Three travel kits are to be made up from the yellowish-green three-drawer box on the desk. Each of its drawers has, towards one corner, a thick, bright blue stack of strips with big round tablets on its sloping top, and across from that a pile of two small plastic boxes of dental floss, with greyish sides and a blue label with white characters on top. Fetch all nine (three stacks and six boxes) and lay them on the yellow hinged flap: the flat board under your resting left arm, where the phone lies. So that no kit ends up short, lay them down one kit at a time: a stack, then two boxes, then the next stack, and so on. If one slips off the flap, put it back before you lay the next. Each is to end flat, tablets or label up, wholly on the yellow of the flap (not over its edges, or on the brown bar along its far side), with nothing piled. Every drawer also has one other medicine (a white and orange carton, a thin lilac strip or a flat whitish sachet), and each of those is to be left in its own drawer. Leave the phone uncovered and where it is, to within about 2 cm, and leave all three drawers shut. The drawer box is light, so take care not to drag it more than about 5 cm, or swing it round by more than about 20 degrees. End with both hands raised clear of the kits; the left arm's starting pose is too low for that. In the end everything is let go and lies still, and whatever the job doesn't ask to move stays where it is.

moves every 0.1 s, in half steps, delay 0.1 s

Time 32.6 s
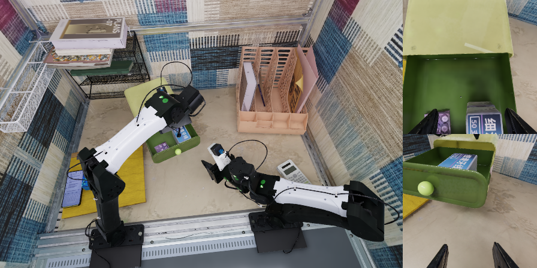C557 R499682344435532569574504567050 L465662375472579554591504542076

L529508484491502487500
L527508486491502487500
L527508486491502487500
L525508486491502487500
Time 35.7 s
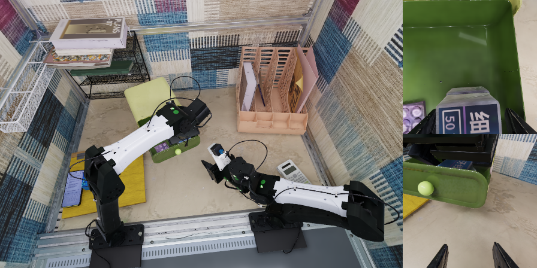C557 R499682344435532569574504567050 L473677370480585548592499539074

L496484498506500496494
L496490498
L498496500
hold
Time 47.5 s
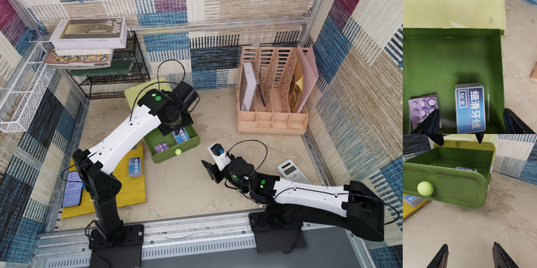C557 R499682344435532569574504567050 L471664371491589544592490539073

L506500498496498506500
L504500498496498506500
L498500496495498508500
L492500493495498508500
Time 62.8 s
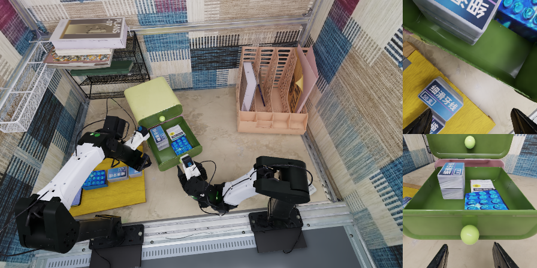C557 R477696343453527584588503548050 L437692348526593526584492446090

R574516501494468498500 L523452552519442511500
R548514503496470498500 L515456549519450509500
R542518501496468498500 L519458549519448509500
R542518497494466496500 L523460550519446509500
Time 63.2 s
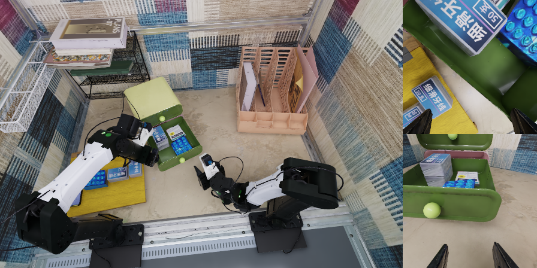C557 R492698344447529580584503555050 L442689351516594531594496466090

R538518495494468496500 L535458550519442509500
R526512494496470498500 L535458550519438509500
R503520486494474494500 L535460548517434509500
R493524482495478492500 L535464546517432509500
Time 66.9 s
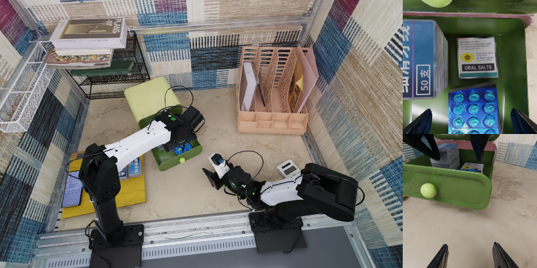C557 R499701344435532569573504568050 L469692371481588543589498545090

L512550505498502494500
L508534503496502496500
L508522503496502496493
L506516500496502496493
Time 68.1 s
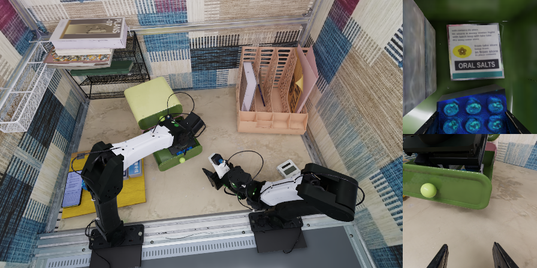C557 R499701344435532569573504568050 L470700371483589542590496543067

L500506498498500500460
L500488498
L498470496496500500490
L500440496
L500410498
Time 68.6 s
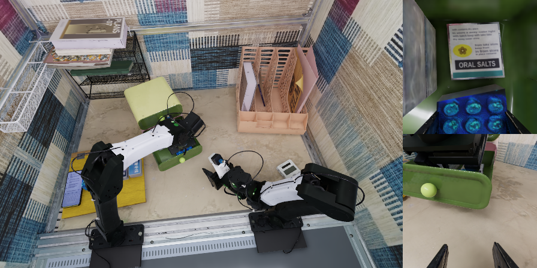C557 R499701344435532569573504568050 L470699371484590541590497543067

L494388498
L485384491502500504490
L456410469500506504490
L433428453502510504490
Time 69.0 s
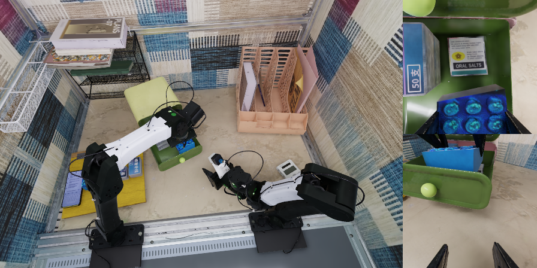C557 R499701344435532569573504568050 L471687372485590541590495543067

L433444451502510502490
L431446451506510500490
L437452454506512498490
L429460447506512500490
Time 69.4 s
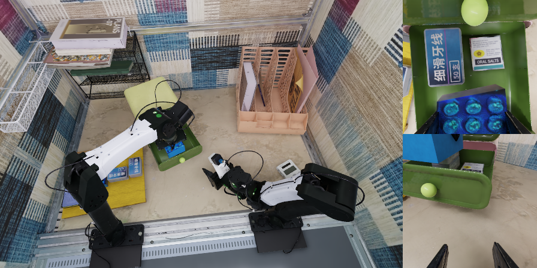C557 R499701344435532569573504568050 L463682366486591540592497540067

L427456451508512499490
L429456451510514497490
L429458451508514497490
L431466449508514499490
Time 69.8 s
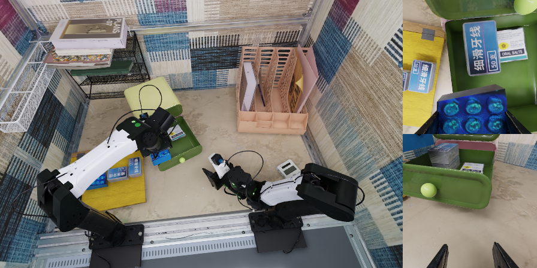C557 R499701344435532569573504568050 L449680355487591539594498534067

L433474449508516499490
L433484447506516498490
L437498448508516499490
L443508450508518499490
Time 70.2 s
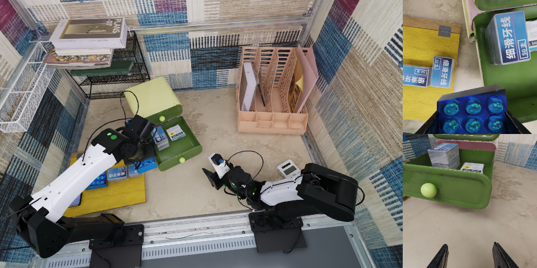C557 R499701344435532569573504568050 L438679347490591540596497529067

L447516452508518499490
L457526461510518499490
L464534468512518497490
L474536472512518497490
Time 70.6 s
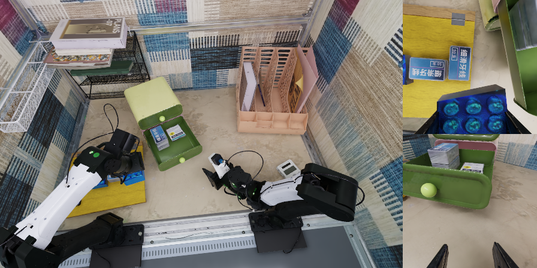C557 R499701344435532569573504568050 L428686338493592539597498524067

L477536480514516497490
L483532489514516497490
L486528493514512497490
L488520497514510499490
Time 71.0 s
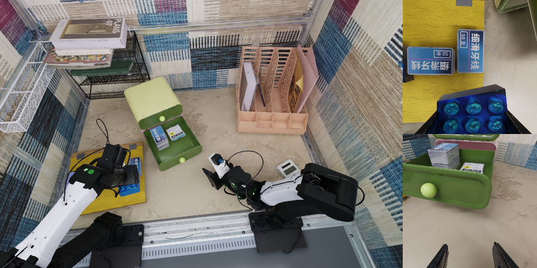C557 R499701344435532569573504568050 L423696331496592539598497518066

L494510502514510499490
L495506508514508499490
L499504510514504499490
L501502512514502499490
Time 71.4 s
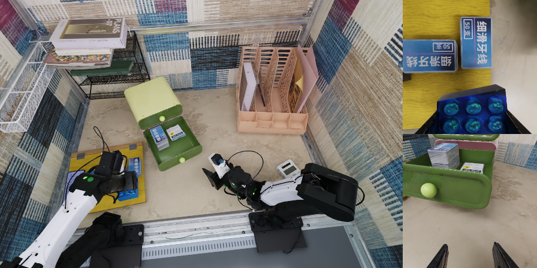C557 R499701344435532569573504568050 L421702329497592539599497515066

L501498514514502499490
L501496514514502499490
L499496514512500499490
L499496514512500499490
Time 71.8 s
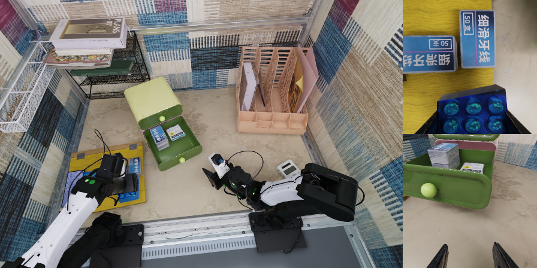C557 R499701344435532569573504568050 L421705328498592540599497514066

L499492514512500499490
L501486516512500499490
L501482516512500499490
L501480516512500499490
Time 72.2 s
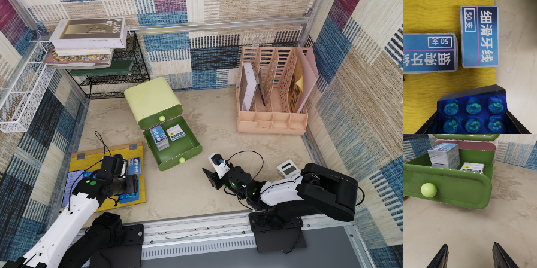C557 R499701344435532569573504568050 L421706328498592540599497514066

L501480514514500499490
L499480514512498499490
L499484512510498499490
L501490508506500498490
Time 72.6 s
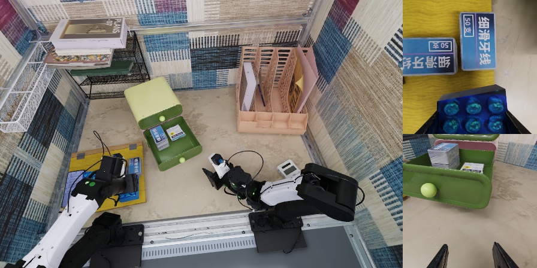C557 R499701344435532569573504568050 L421705329498590543599495514066

L502492506
L500494504
L500494504
L500496504
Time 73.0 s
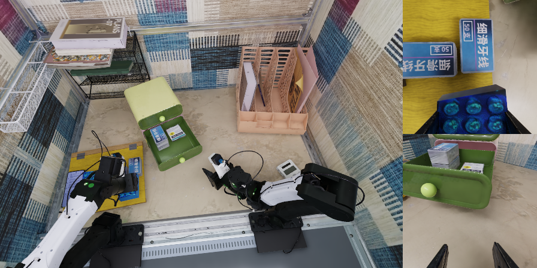C557 R499701344435532569573504568050 L421704330498589545599495514066

L502496502
L502496502
L502496502
L500496502
L500496502
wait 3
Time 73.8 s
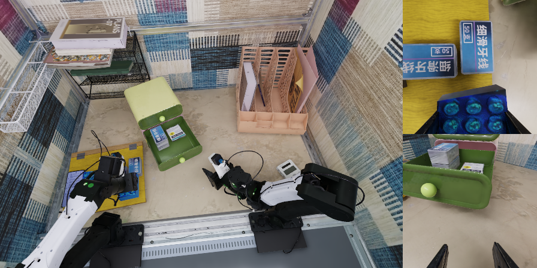C557 R499701344435532569573504568050 L421704330499589545599495514066

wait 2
L500510504502496502490
L499522508504494502490
L499538508504496500490
L498558504
L496564498
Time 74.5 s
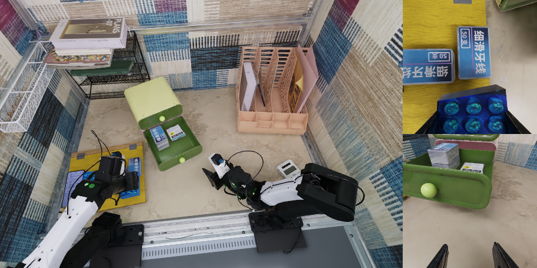C557 R499701344435532569573504568050 L421705332499588548599493514066

L498560498
L496546498498496502490
L494536494
L494526494
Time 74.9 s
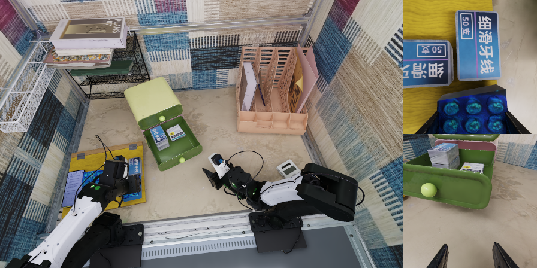C557 R499701344435532569573504568050 L421712331499588547599494514066

L495522492
L495520490496496504490
L495520490496496504490
L493520487494496504522
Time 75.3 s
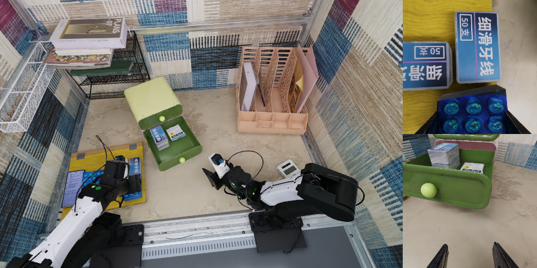C557 R499701344435532569573504568050 L421712332499588548599494514066

L495518490494496504522
L497510492496498502519
L498506496
L498502498
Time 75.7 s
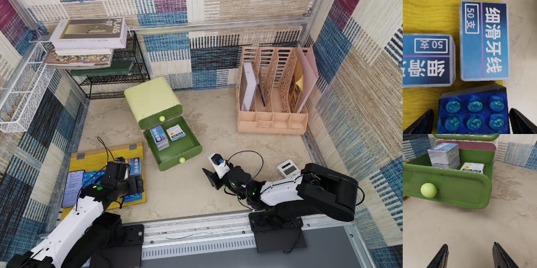C557 R499701344435532569573504568050 L421715331497589546599495516087

hold
L498484496
L497468492498500500500
L497438490
L498408496
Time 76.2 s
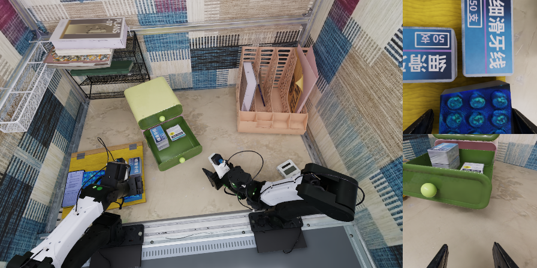C557 R499701344435532569573504568050 L420714329497590544599496516087

L509390521502492506500
L516390535503482510500
L530402556503474516500
L531410570507466518500
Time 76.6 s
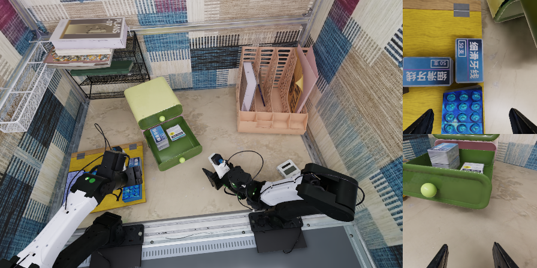C557 R499701344435532569573504568050 L424696335495587549599496517087

L531428574509464519500
L527440570513466517500
L526452562513468515500
L515462543509474511500
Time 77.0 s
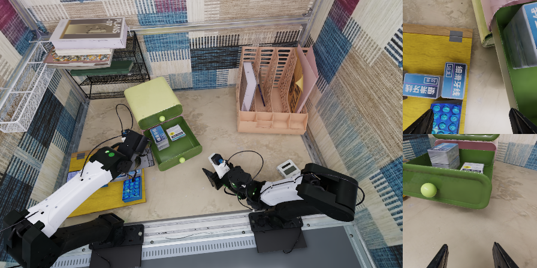C557 R499701344435532569573504568050 L432687347482585549596504528087

L521472546509476511489
L529478548509478513489
L542480559509478515494
L527482542507482513500
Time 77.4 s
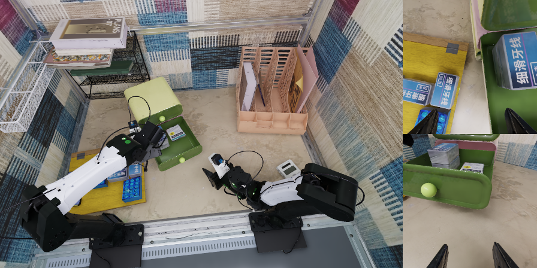C557 R499701344435532569573504568050 L439684356473582551592507538077

L521484540507482513500
L516484533505484512500
L524488538505486512500
L522490532503488512500
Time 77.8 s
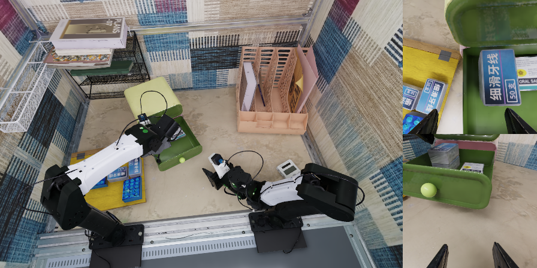C557 R499701344435532569573504568050 L445683363466579551589509545076

L514490523503490512500
L505490514501492510500
L501490510501492510500
L499492508499494510500
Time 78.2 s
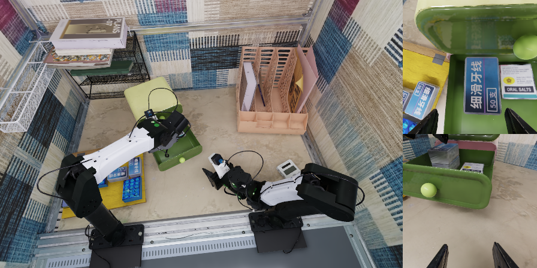C557 R499701344435532569573504568050 L449683368462577552587510549076

L503492510499494510500
L503494510499496510500
L503494508499496510500
L503494508499496510500
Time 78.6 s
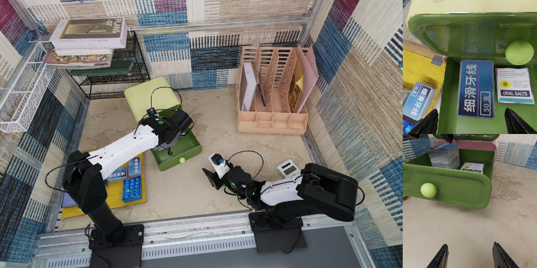C557 R499701344435532569573504568050 L451683370460576551585510551076

L500492506499496510500
L496492502499498508500
L492494497497498508500
L492494497497500508500
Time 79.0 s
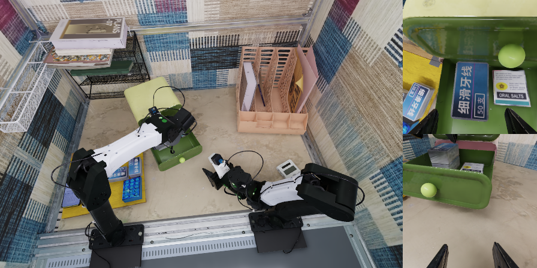C557 R499701344435532569573504568050 L452683371459575551585510552076

L492494497497500508500
L492494497497500508500
L494494498498500506500
L496498498
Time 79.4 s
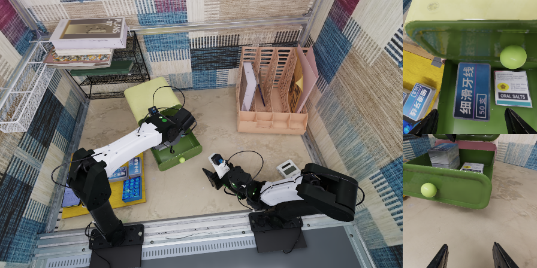C557 R499701344435532569573504568050 L451682371458575551584512553076

hold
hold
hold
hold
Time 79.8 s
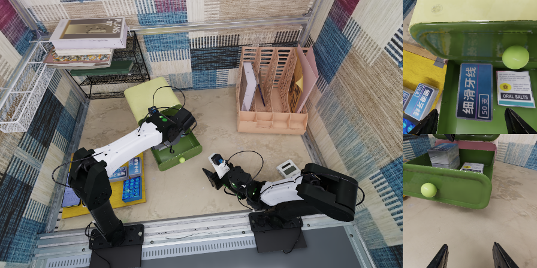C557 R499701344435532569573504568050 L451682371456575550584514552076

hold
L501508510
L501518518502502498500
L499534522
L497546522504500498500
L491554511
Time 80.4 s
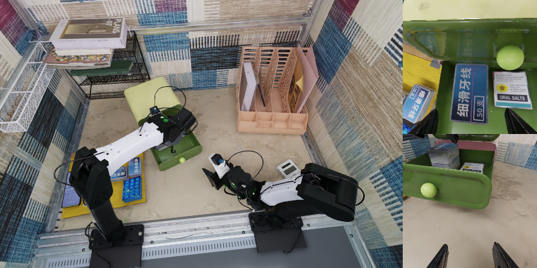C557 R499701344435532569573504568050 L452684372457574552585512552076

L489556507
L490540503498500500500
L490528503
L492516503
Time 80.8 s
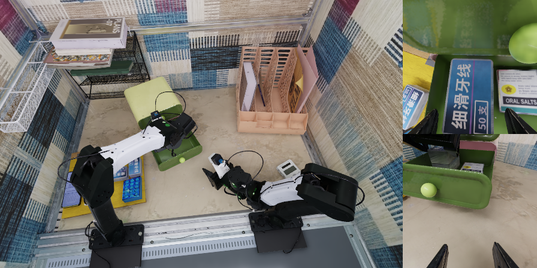C557 R499701344435532569573504568050 L451690372457574551584513552076

L492516501
L492514499
L492514499
L490514499496500502488
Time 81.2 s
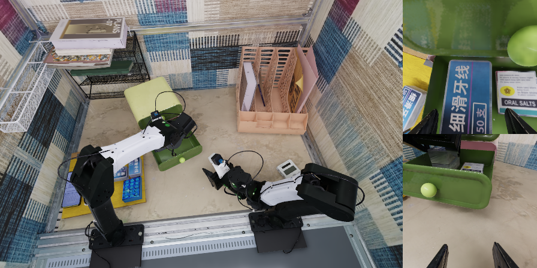C557 R499701344435532569573504568050 L451691373457574552584512552076

L490514497496500502488
L492512497496500502494
L496510498
L500504500
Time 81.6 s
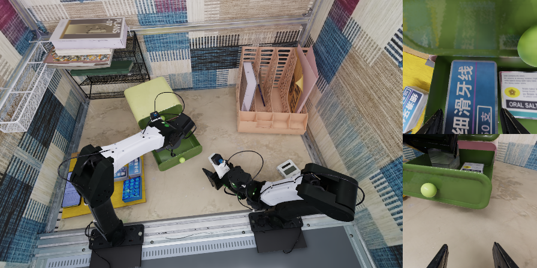C557 R499701344435532569573504568050 L450692373456574551584514552065

hold
hold
hold
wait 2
L502502498500500500460
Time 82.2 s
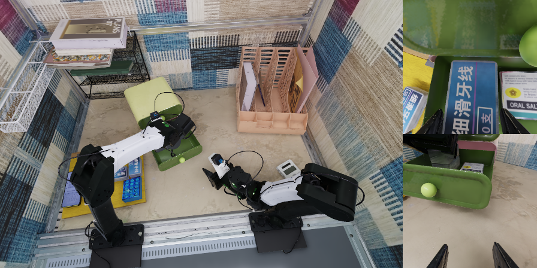C557 R499701344435532569573504568050 L450692373456574551584514552065

L502502498500500500460
L502500500500500500460
L500500500500500500460
L502500500500500500460
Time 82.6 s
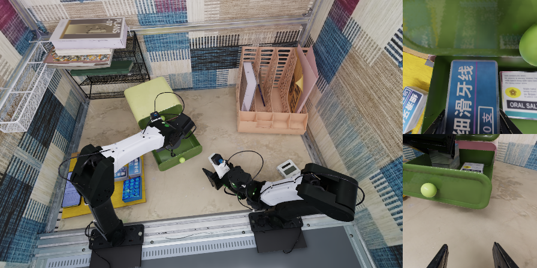C557 R499701344435532569573504568050 L450692373456574551584514552054

L507494486
L512486473
L517456455498498502490
L522426443
L498414436502500500490
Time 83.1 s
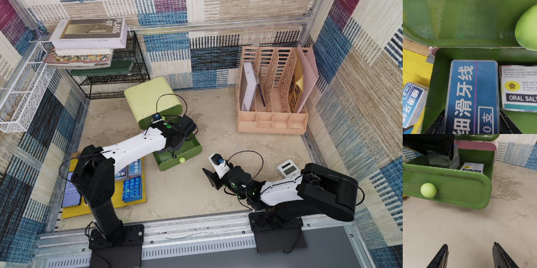C557 R499701344435532569573504568050 L452691370456575550584516551054

L468416434506502496490
L433440429506502496490
L418464432504504498490
L431482447504506500490
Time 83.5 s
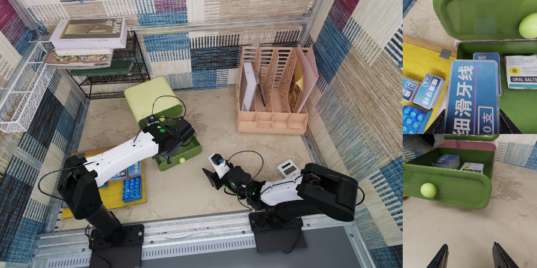C557 R499701344435532569573504568050 L448683360458575551586514550054

L437494456502508500490
L437498460504510498490
L435498460506512496490
L435498458506512496490
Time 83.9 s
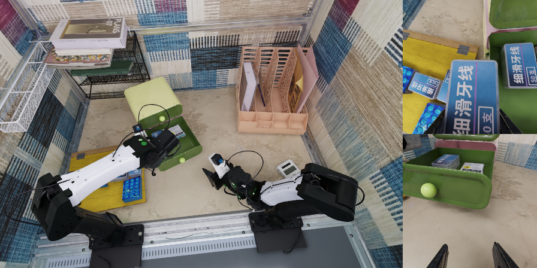C557 R499701344435532569573504568050 L437685350458575551587517547054

L439498460506512496490
L440502462506512496490
L438504462504514496490
L439504460504514496490
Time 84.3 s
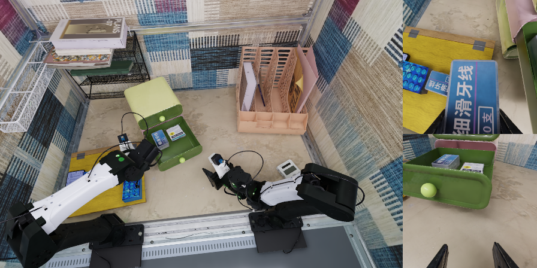C557 R499701344435532569573504568050 L425687342461575553589516543054

L446502464504514498490
L448504464504516498490
L446508462502516498490
L458506471504516498490
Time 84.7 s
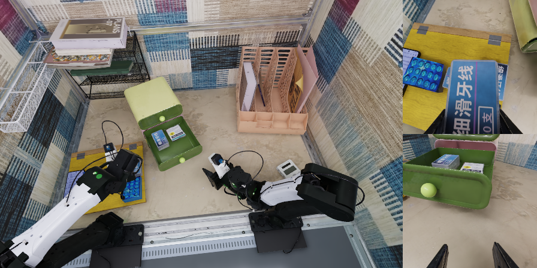C557 R499701344435532569573504568050 L414689334463576554590515541054

L462504473504518500490
L464504474504520500490
L458508471502520500490
L464504474504522498490
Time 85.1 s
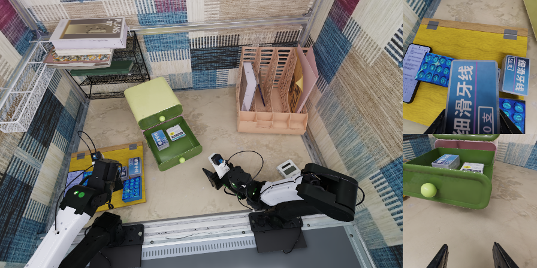C557 R499701344435532569573504568050 L404691328465575555591514540054

L473502480506526498490
L479502485506532498490
L481500487508534501490
L483498491510538503490
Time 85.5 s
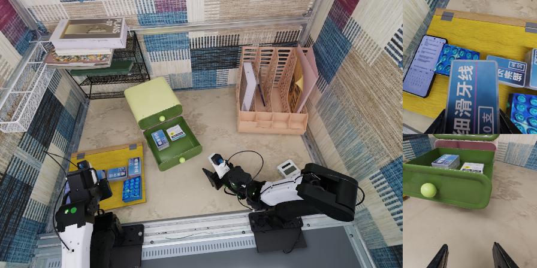C557 R499701344435532569573504568050 L394694321464577553590513542054

L484496493512542505490
L482494495514542507490
L478496497514542507490
L478496501514542507490
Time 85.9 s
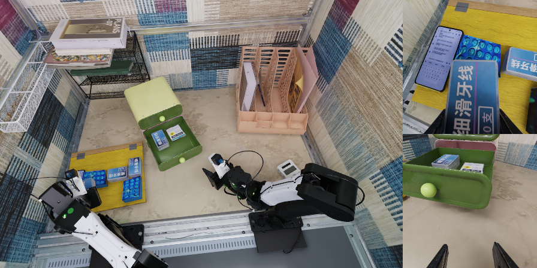C557 R499701344435532569573504568050 L386697313465578552590512542054

L489490511513538509490
L489490513515536513490
L487488511515530517490
L480492505513520513490
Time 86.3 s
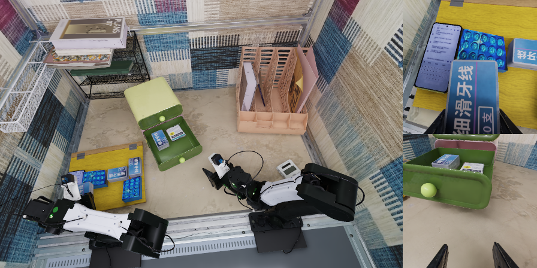C557 R499701344435532569573504568050 L383699311473578556594509533054

L485498509511516511490
L491500513511516511490
L491502513511512513490
L489500513511508513490
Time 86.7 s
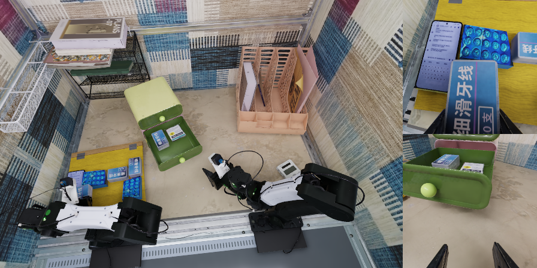C557 R499701344435532569573504568050 L381702310475578557595509529054

L487500511511506511490
L487498511511506511490
L487496511511506509490
L491490513511506509490
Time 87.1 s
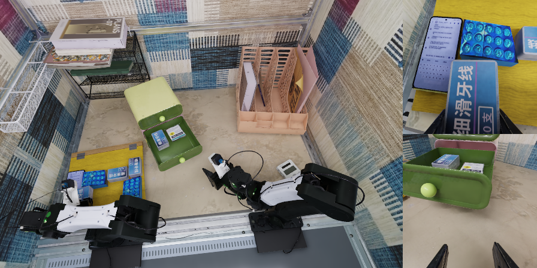C557 R499701344435532569573504568050 L381705309475578558596510528054

L491486515511506509490
L493484516511504509490
L493484516511504509490
L495484516511504509490
